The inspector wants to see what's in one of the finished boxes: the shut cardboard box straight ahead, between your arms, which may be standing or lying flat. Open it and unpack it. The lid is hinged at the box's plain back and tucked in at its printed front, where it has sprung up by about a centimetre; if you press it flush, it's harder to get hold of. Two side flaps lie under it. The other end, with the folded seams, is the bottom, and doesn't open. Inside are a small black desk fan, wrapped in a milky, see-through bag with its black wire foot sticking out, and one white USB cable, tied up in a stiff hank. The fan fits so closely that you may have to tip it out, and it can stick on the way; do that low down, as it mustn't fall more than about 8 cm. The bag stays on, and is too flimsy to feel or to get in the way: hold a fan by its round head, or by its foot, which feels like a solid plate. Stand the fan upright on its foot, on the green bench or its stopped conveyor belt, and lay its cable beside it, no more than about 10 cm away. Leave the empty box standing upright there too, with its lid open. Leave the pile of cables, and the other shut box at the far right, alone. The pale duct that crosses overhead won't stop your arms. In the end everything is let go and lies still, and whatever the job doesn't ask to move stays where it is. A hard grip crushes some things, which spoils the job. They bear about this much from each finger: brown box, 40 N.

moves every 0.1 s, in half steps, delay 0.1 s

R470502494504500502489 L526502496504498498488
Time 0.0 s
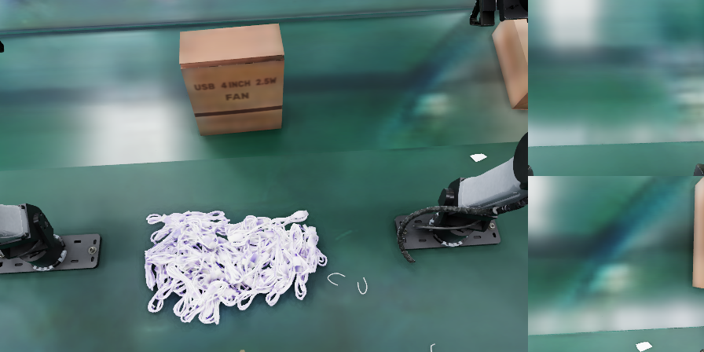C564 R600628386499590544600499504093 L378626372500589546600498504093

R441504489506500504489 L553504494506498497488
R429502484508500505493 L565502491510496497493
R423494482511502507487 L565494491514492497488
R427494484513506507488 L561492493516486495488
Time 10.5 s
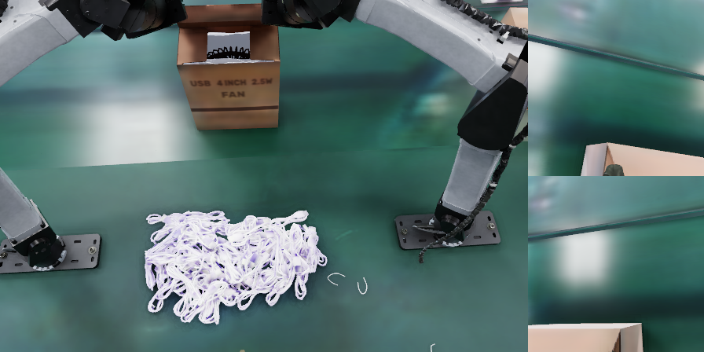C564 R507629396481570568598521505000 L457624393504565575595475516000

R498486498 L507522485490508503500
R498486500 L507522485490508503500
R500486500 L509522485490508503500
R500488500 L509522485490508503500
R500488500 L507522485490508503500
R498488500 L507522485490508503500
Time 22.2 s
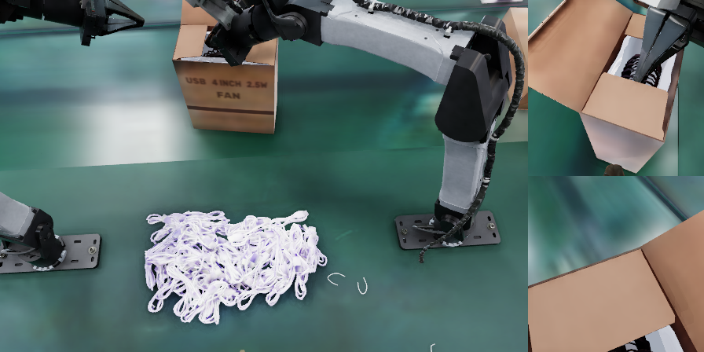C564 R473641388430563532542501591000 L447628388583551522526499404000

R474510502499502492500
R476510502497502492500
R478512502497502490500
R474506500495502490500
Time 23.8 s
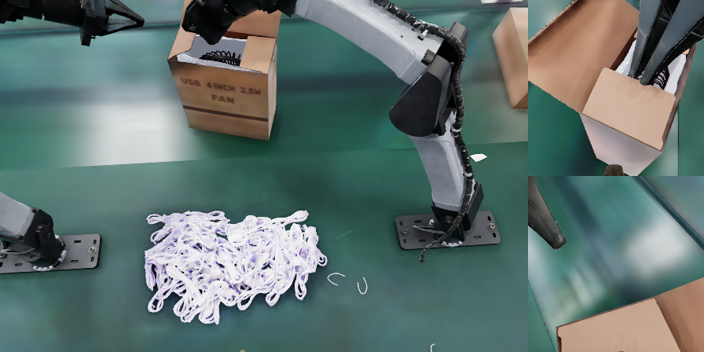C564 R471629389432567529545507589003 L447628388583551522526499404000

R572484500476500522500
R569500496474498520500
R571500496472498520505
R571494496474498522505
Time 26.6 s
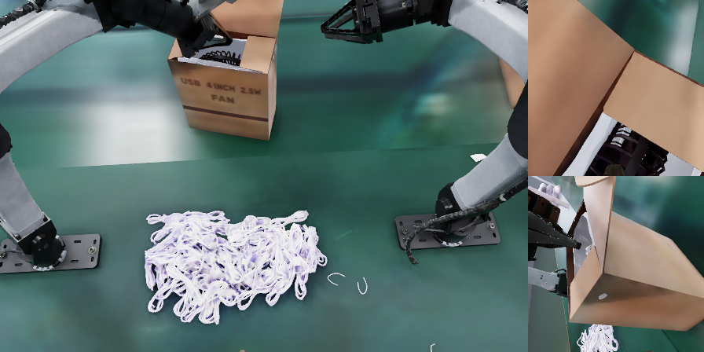C564 R526638390406534501531583547036 L485640388569569523534497406000

R501512492494496505500 L514486505504494498500
R501508492494496505500 L510484505504494498500
R501510492494496503500 L508484505504496498500
R501512492494496503500 L508484505504496498500
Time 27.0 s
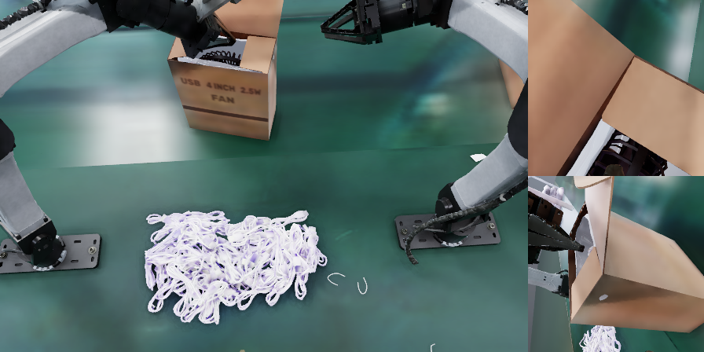C564 R526638391406533501529583546036 L486640388569569523535497406000

R501512492494496503500 L508484505504496498500
R501512492494498503500 L508484503
R500508496 L506490502
R500504498 L504496502
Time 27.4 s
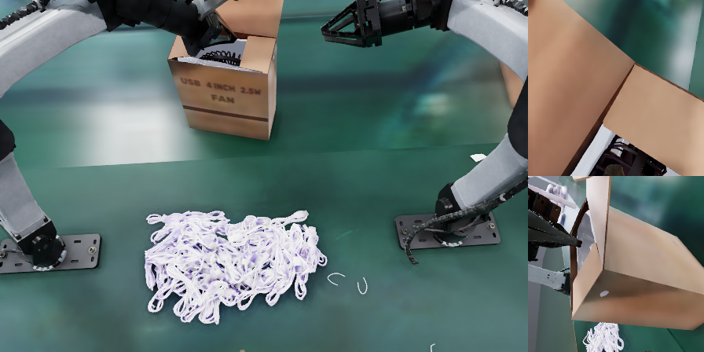C564 R526639389405531499528585544036 L487638389569568525536499407000

hold
hold
R504530500487502507513 L508516503
R506560500473504516513 L514532501
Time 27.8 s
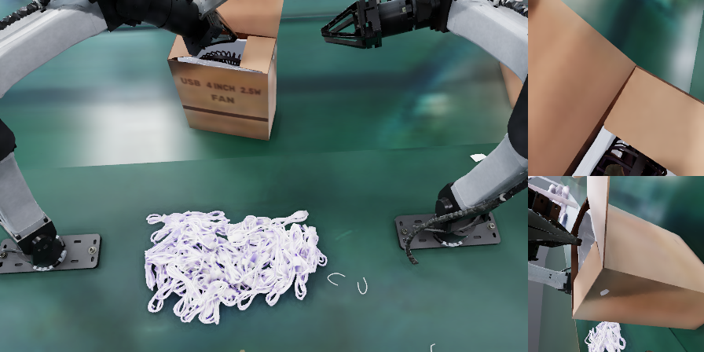C564 R526640389405530499526586544042 L487639389568568526537499407000

R506556500475504514507 L512532501
R501556506472504518513 L512548497
R499552512472504524513 L514552499
R499542510478502520507 L510544499
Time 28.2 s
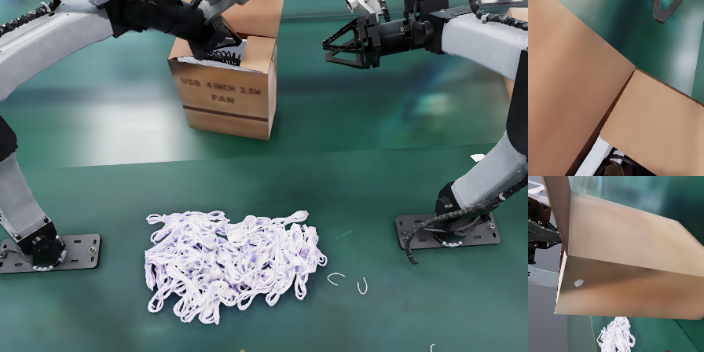C564 R528651388402522497520594528061 L489643389569568526536499407000

R489550511472504522513 L516530499
R475544514474504526513 L520516502
R461556509470506528519 L524512500
R451558510465506529513 L526506500
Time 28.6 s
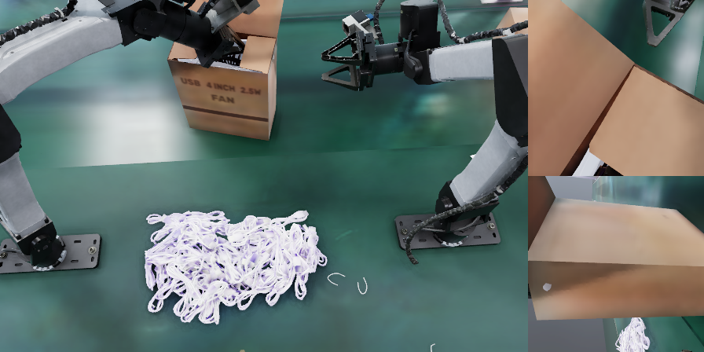C564 R528662388401513497513599510077 L491647389568569526537499407000

R455524510482506527507 L522498500
R467496509494506522500 L522490496
R483480511503508516500 L520484498
R491466513509508511500 L522480496
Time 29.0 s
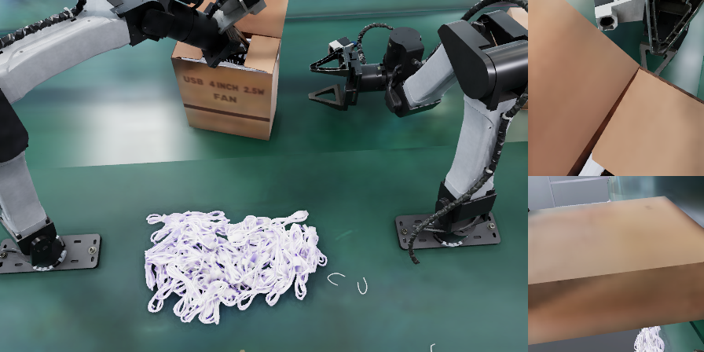C564 R523670388400503495503600494086 L494646390568569527537499407000

R493476513509508507500 L522478496
R493490511504508502500 L521480494
R495496512502508502500 L519482492
R495500510502506500500 L517484491
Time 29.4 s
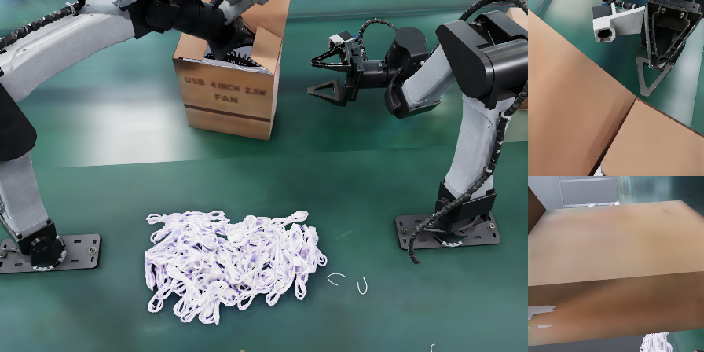C564 R522667388400500496500600497086 L497641390569567528537500407000

R495502508 L517484489496502506500
R498504506 L517478491496500506500
R498504504 L517470493496500506500
R500504502 L529480492496500506500
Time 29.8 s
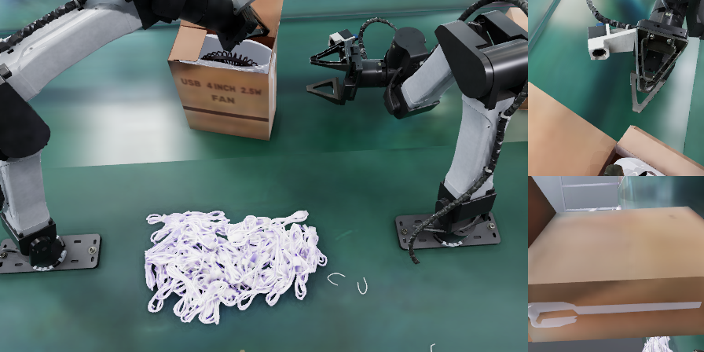C564 R522666389400500498500600498086 L502635390570566528536501407000

R500504502 L541492491493500507500
L551522490491500509500
L553546490491500511500
L507530491489498511500
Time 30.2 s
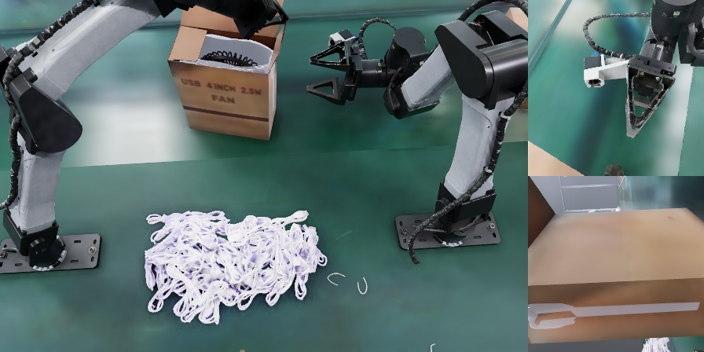C564 R522667389400500499500600498086 L511630391571564528535502406000

L462498493489498509500
L432462492492498505500
L412450497488496495514
L396444493485496489506
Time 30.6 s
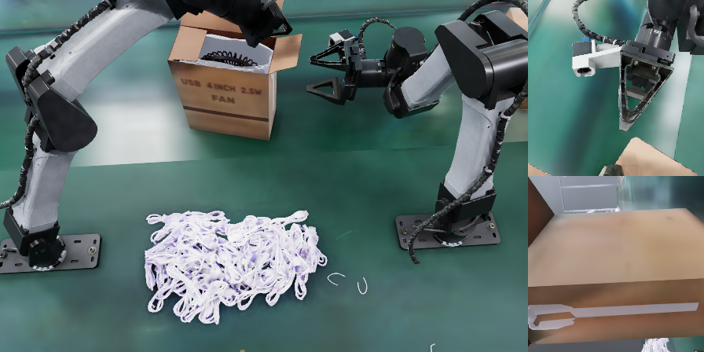C564 R522667389400500499501600498086 L510635390568569525536498407001

L393442485483496485500
L401442486482498476500
L409456486480500474500
L413468485476500476500
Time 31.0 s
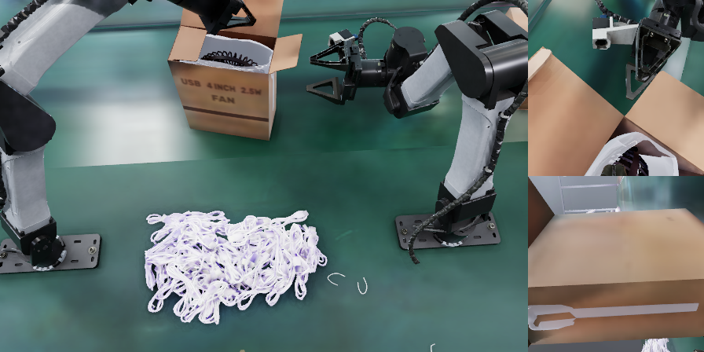C564 R522667390400501499501600498086 L491630390570568521541486410003

L415470487476500476505
L415468481476500474505
L414466477476502474500
L412464475476502474500
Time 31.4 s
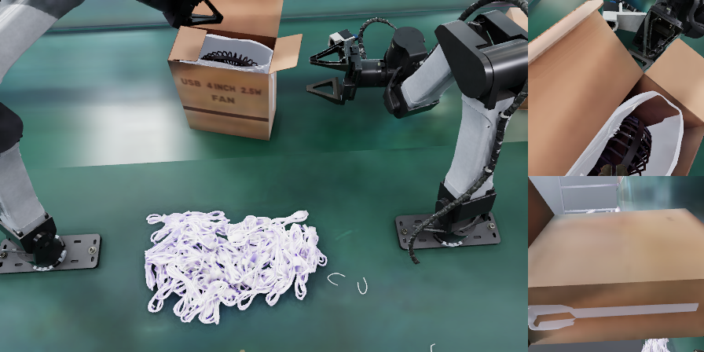C564 R522667390400501499501600498086 L477629392575565516543471415004

L412464475476502474500
L412474469472502476500
L411478465472504476500
L411480463472504476500
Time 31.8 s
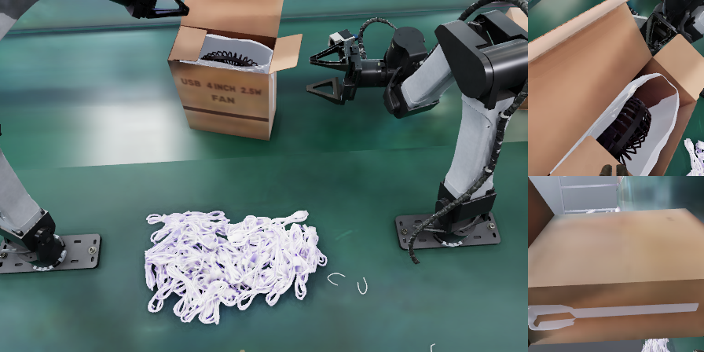C564 R522667390400500499501600498086 L464627393580559513544458420004

L413478461472506478500
L413484459470504475508
L415490457466504471508
L433492458472506474500
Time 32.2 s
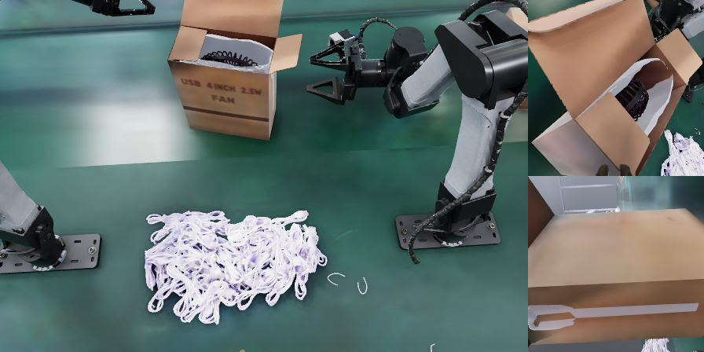C564 R522667390400500499501600498086 L449626394584553509542444429010

L455520458464504471512
L477546460459504466512
L487574467451500464519
L490574477453496462513
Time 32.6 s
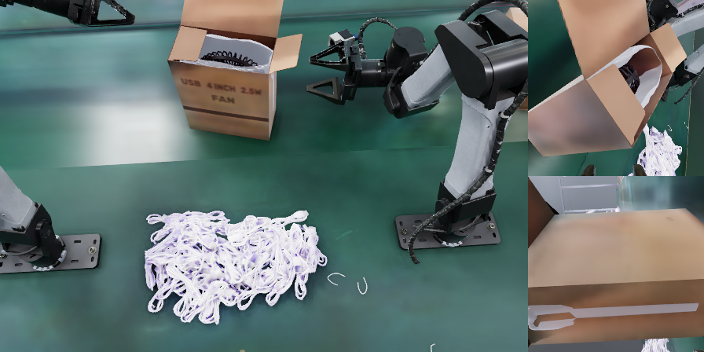C564 R522667390400500499501600498086 L441634390590543501536426444029

L495542488470496469507
L497542494471494467513
L494548496467492465513
L493540493470494471507
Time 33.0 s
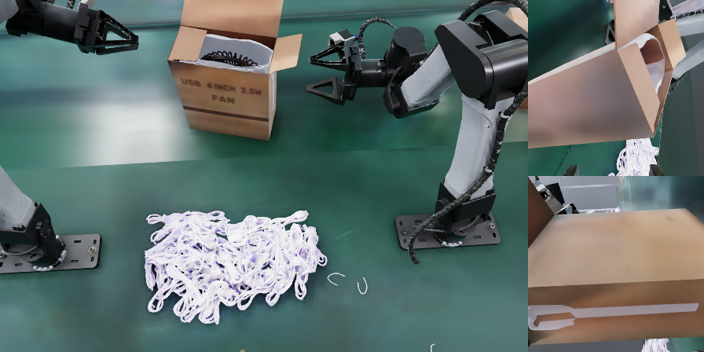C564 R522667390400500499501600498086 L440643389594534498529415455044

L492548495466492469514
L492550495465490467513
L501560492457490464519
L508556497459490464513
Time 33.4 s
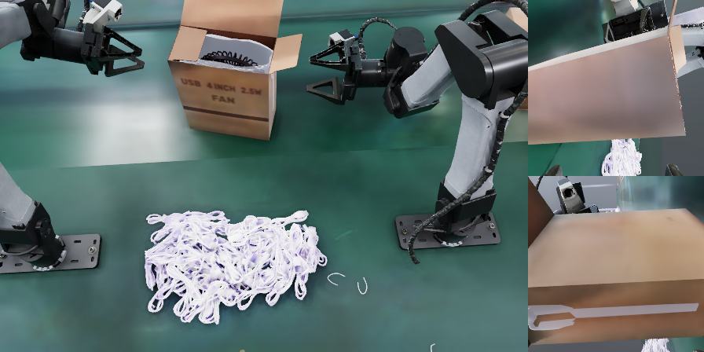C564 R522667390400500499501600498086 L440653388597523497522407472063

L514540501467492467507
L518520503476494472513
L517494507488498475513
L520482506496500478507
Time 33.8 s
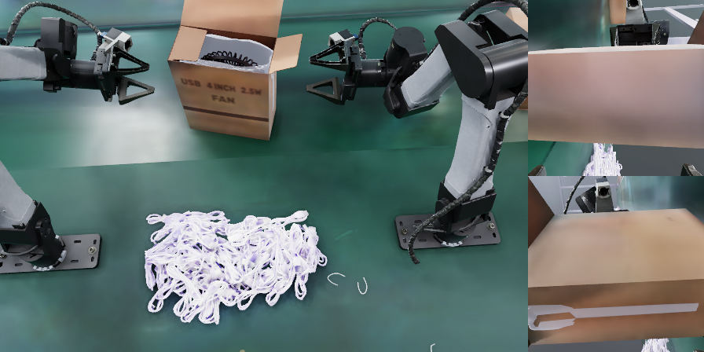C564 R522667390400500499501600498086 L441666389599512502512401495084

L516484499496502482500
L514492495495504484500
L511496491493504487500
L509496489495504490500
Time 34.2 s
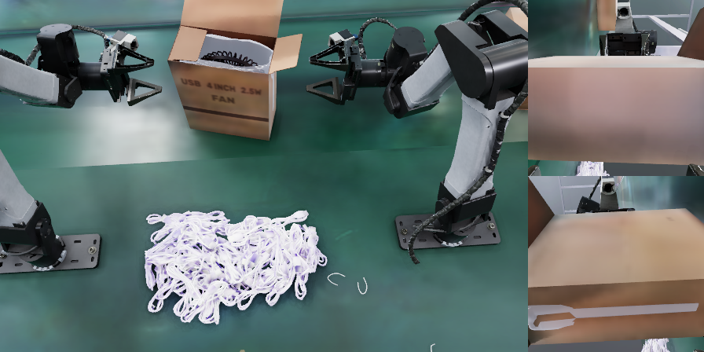C564 R522667390400500499501600498086 L444667390600505504505400499085

L509496485497504490500
L507498483497504492500
L503500482
L499492484
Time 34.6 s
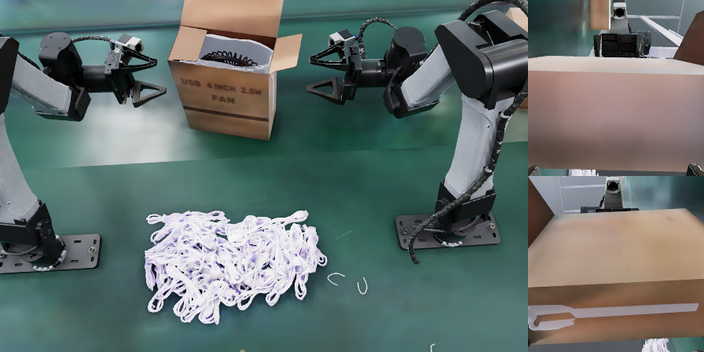C564 R522667390400500499501600498086 L445668391600501503501400503085

L499494486
L499502486
L499506486
L499506486
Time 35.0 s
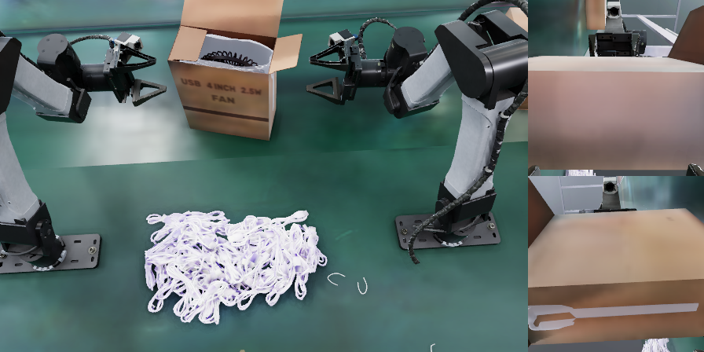C564 R522667390400500499501600498086 L445666390600500503500400501085

L499504490
L500502494
hold
hold
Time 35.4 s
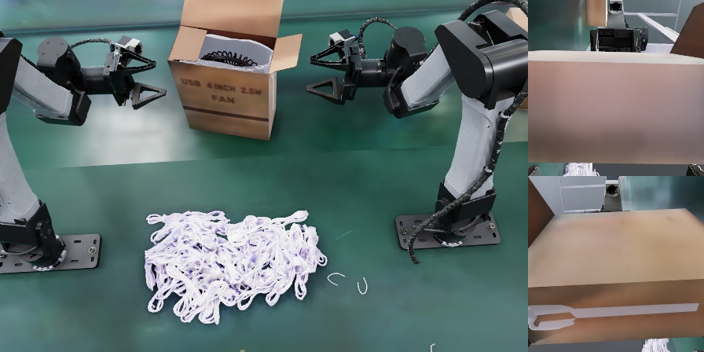C564 R522667390400500499501600498086 L445667389600500502500400503085

hold
R506482476508504495464 L512506501502506500500
R512464455519508488464 L522514502502512500500
R517454441523508486480 L528518504502516500500
R515444439532508483470 L531522509502520500500
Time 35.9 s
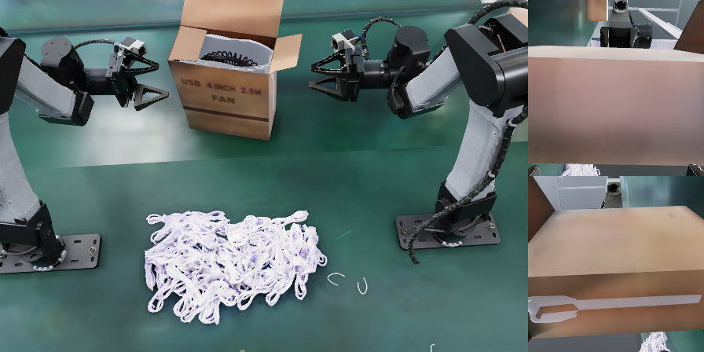C564 R523663386400503500503600503051 L447668388600500498500400503085

R515458441528510476471 L533522511504522500500
R512486451516508475485 L527518508504518500500
R507484462518504471492 L524512504502510500500
R502482478519500467493 L520506500
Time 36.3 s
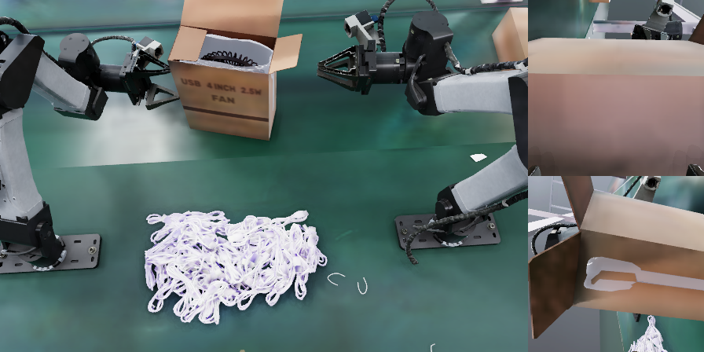C564 R525650378400508505509597523021 L453671389599500488500400502085

R497460488525496464492 L522504504
R497438488533494465495 L524504506
R499440484535492463495 L515504509
R502452478531492460500 L509504513
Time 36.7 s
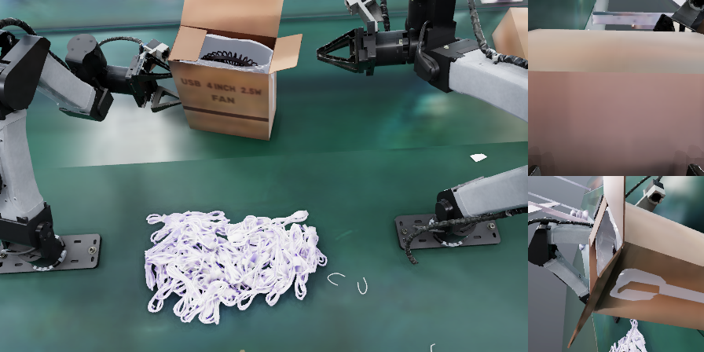C564 R523639380402520507521589540010 L456671387599500485500400502085

R502456478532492458500 L503504516
R502454476532490458500 L503504516
R492468481534490459494 L501504516
R479488486532490458494 L501504516
